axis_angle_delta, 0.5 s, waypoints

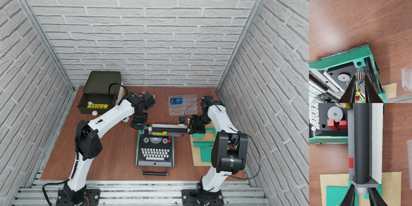R 311 -273 117, 2 35 -94, 100 -3 0, 22. L 324 8 128, 3 -7 -100, 94 -33 5, 18. Camera -124 -56 905, 63 -1 -78, 0 -100 1

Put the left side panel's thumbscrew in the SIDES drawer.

right position: -0.2 0.2 -0.1; rotation: 0.84 0.22 -0.49 0.2; gripper: 1.0
left position: 0.3 0.4 -0.2; rotation: 0.93 -0.24 0.27 1.5; gripper: 0.2
